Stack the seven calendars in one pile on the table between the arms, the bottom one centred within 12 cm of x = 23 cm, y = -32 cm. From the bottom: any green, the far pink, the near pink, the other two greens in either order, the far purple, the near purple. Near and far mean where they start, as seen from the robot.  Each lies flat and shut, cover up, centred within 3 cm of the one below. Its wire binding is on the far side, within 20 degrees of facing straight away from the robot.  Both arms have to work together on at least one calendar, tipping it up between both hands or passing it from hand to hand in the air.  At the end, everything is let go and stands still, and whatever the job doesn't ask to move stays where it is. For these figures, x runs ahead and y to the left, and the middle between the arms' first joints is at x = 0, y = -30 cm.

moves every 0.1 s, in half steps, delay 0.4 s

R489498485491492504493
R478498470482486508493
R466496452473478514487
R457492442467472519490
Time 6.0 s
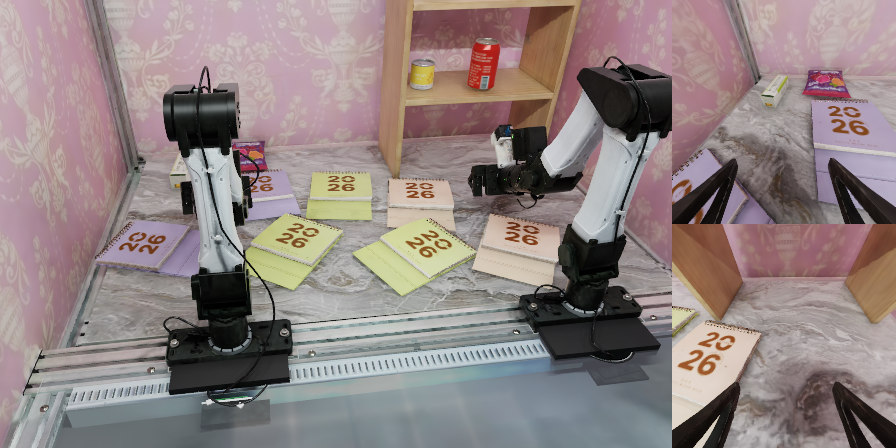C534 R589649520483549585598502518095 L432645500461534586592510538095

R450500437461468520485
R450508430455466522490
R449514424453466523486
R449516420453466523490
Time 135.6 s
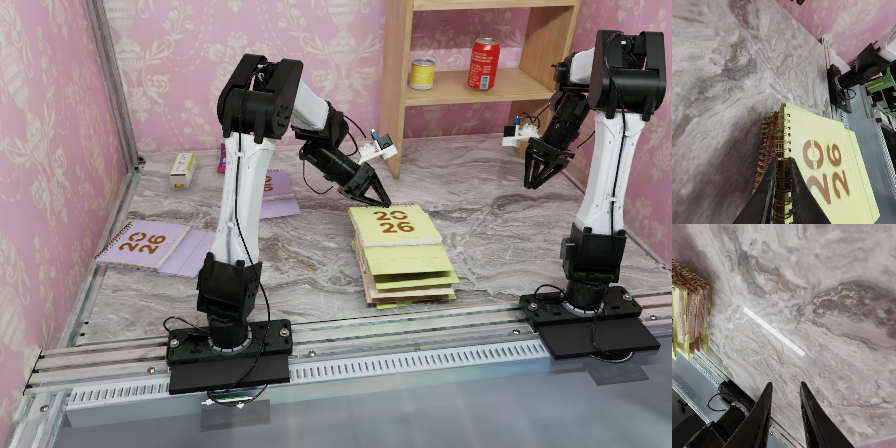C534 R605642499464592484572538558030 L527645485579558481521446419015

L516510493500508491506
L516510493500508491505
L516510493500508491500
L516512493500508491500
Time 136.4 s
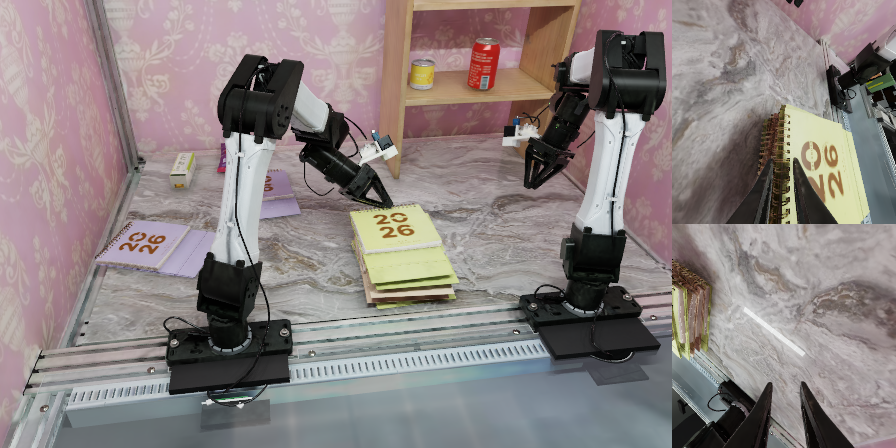C534 R605642499464592484572538558030 L527645485580557481519446418021

L495482504502500499505
L489468505
L486450508
L486432508
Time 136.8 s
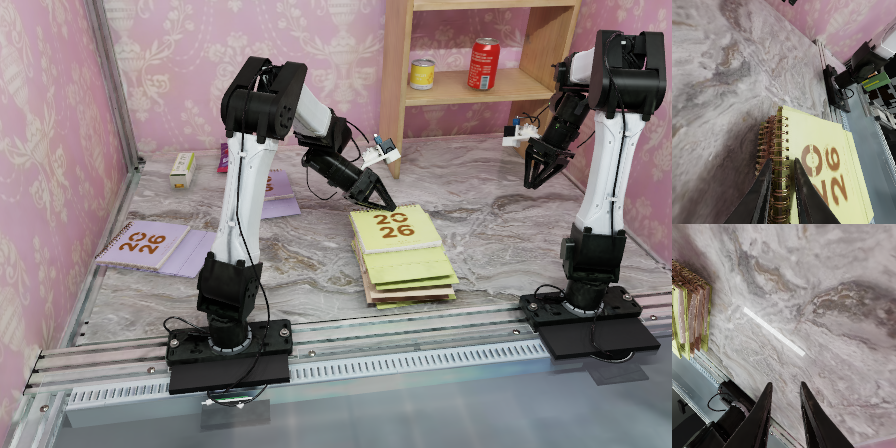C534 R605642499464592484572538558030 L529646484581554479515445418026

L488436507
L487448506
L489458500
L493462503
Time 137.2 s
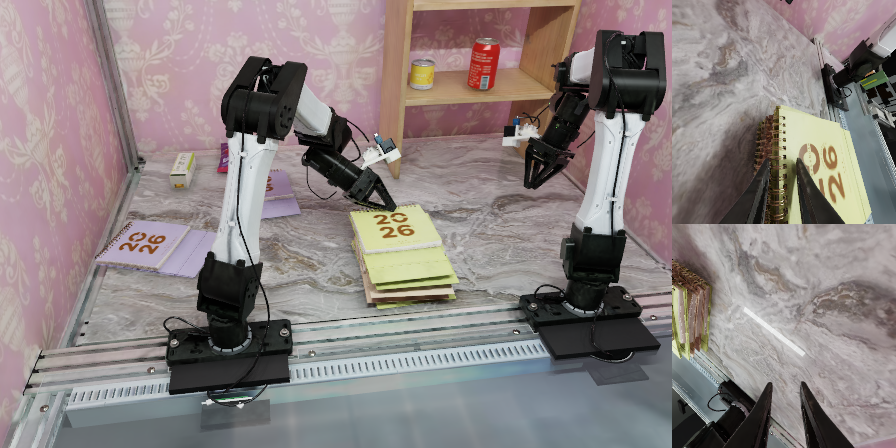C534 R605642499464592484572538558030 L529646483581554478514445418028

L493462505
L493462505
L494466507
L496478506
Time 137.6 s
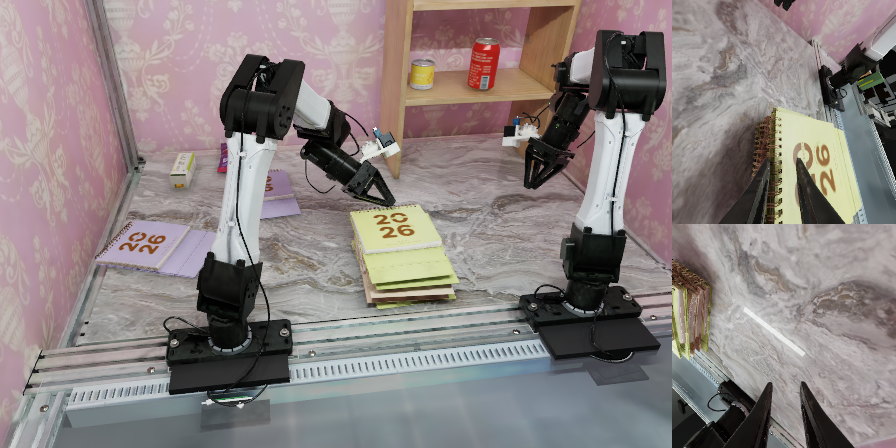C534 R605642499464592484572538558030 L528643484581554477514445418028

L497494503
L500504500
L500506500
L500506500
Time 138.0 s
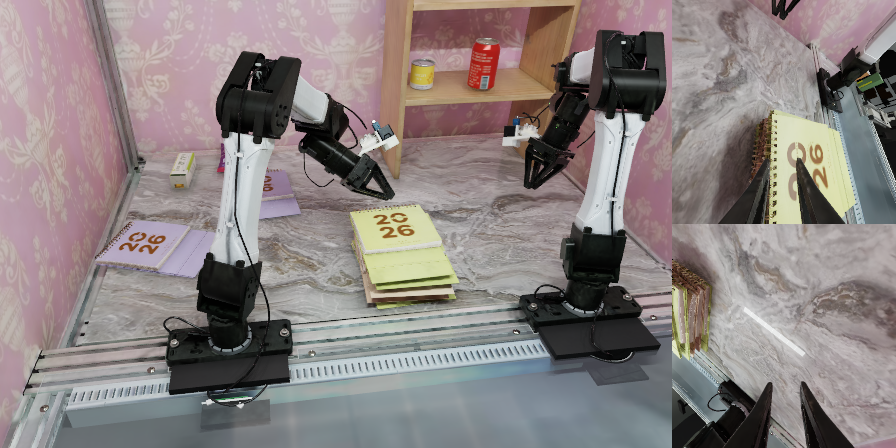C534 R605642499464592484572538558030 L528639484581554478514446417028

L500506500
L500506500
L500506500
L500506500
L500506500
L500506500
L500506500
L480506509498490505500
L460508518495480509500
L434508529493468514500
L418502536495460518500
L439494529499470513500
L439494529500468515494
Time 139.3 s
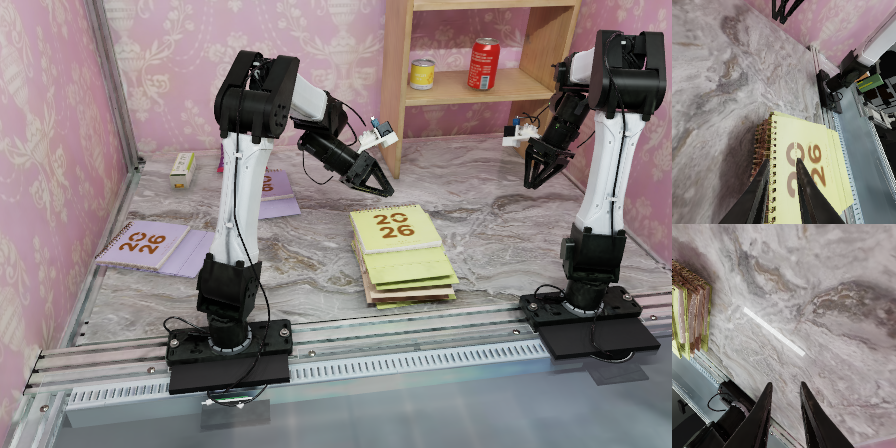C534 R605642499464592484572538558030 L526638485582554480516446418028

L433502532496466517494
L445504524496472515500
L433506532496466517500
L429508531497464519500
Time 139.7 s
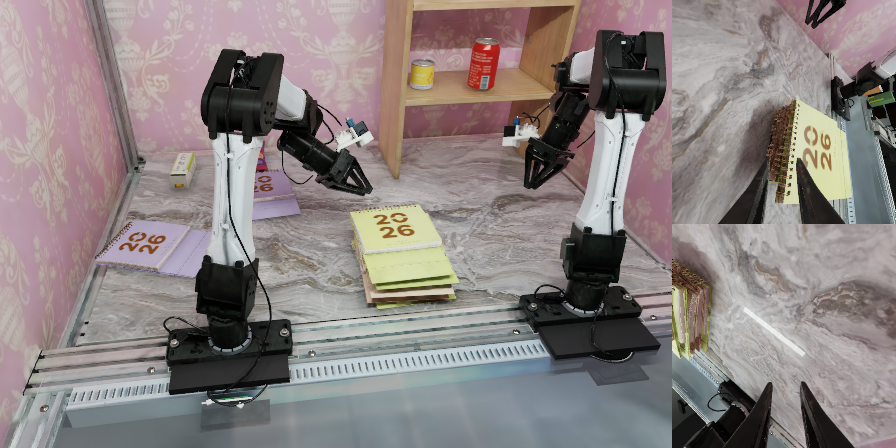C534 R605642499464592484572538558030 L515639490581559492533444424027

L442506523498470516500
L434504529498466516495
L429506533496464517495
L441506526498470514500
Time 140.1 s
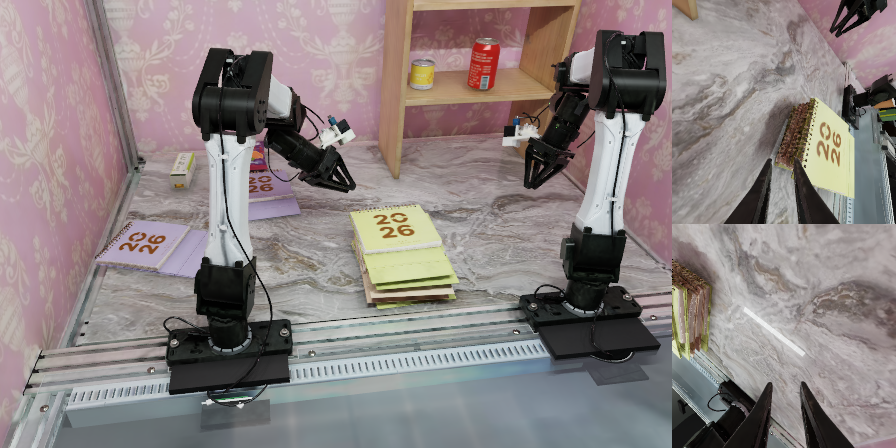C534 R605642499464592484572538558030 L506640493577564502548444432023

L431508532498466516500
L427508532497464519500
L440506527498470516500
L430506531499466518495
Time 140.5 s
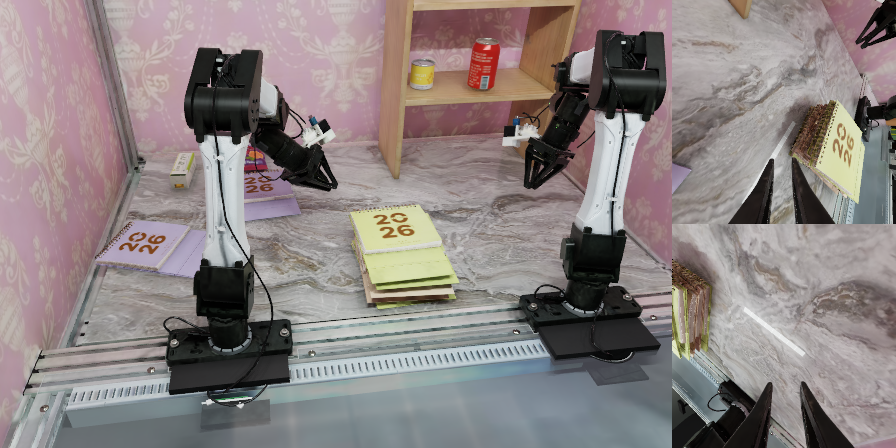C534 R605642499464592484572538558030 L497641498572569512562446443019

L427508532497464519495
L438504527498470516500
L429506531499466518500
L423506538500462520500
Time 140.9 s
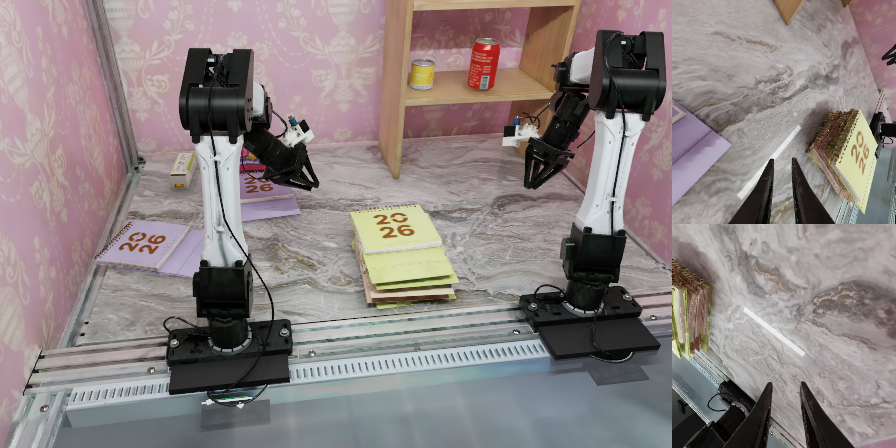C534 R605642499464592484572538558030 L487643502564574520573449455018

L437504534501468517500
L427506539499464518495
L421508544498462521495
L433506541499468518500
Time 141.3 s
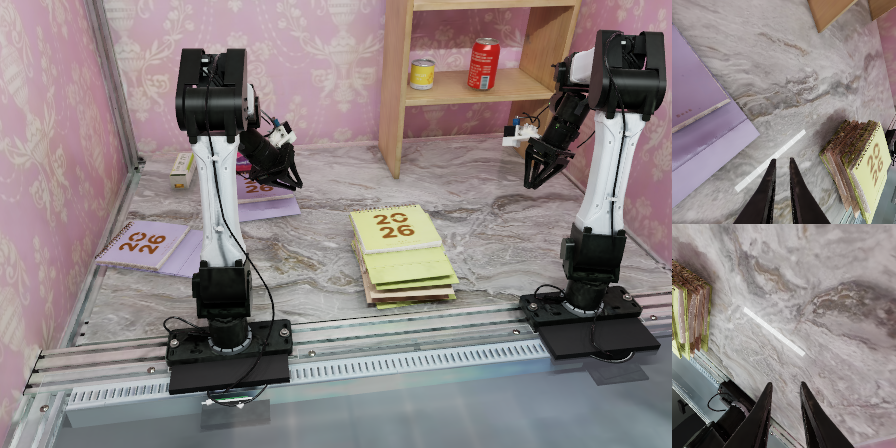C534 R605642499464592484572538558030 L478645505556579527582452469014

L425514544499464518500
L418524543495460519500
L430524535495466518500
L421524539495464519500
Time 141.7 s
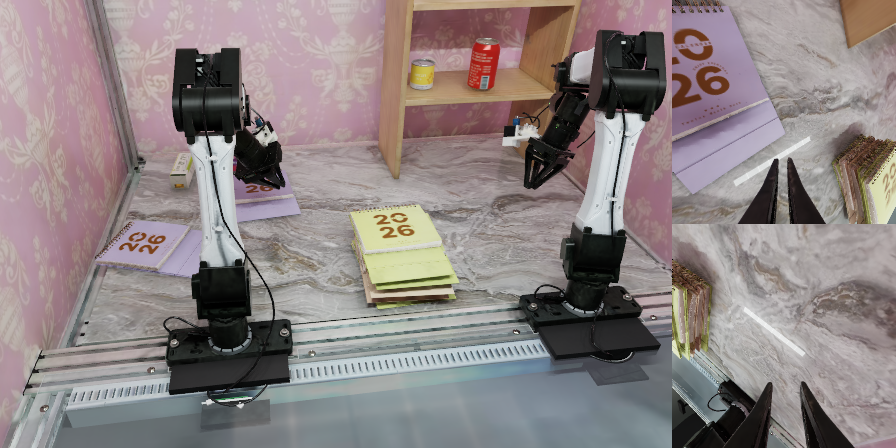C534 R605642499464592484572538558030 L469646508547582532588457482010

L416524542495462519500
L427522539496466517500
L421526539495464519500
L424526536495464519500
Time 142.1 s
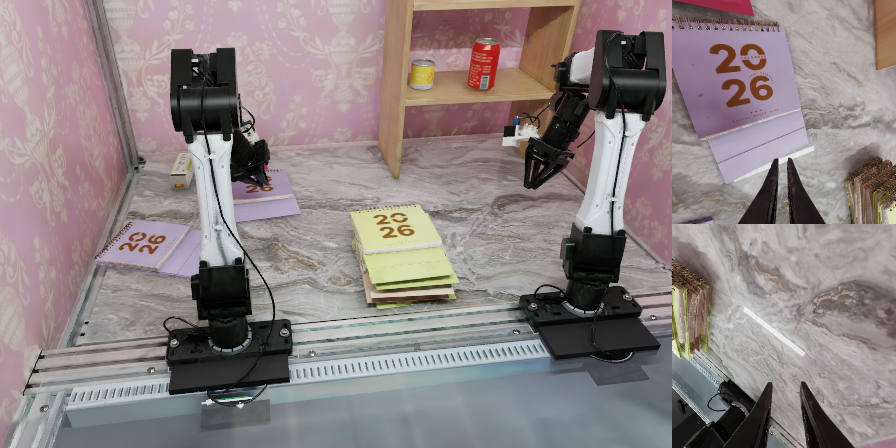C534 R605642499464592484572538558030 L460647512535586537593463498010

L430522535496466517500
L431522532496468517495
L438520527498472516495
L444518527498474514500
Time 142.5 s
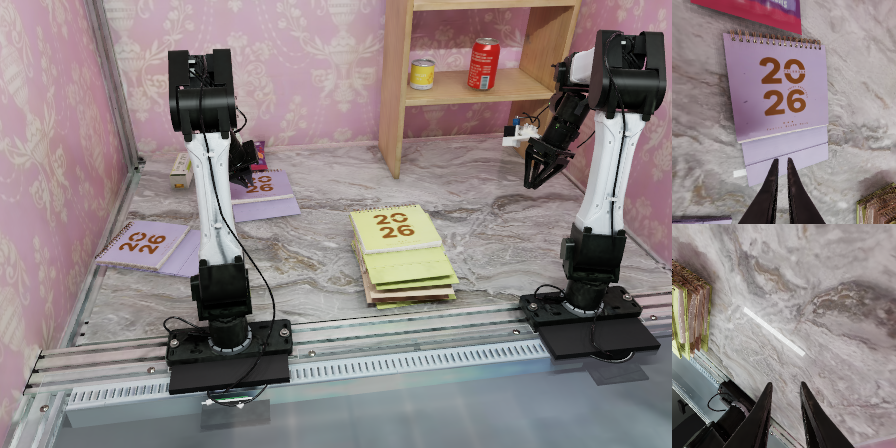C534 R605642499464592484572538558030 L449650517522589539594470515010

L451518522498478514505
L461512520499482512505
L465512515498484510496
L467512514500486509500
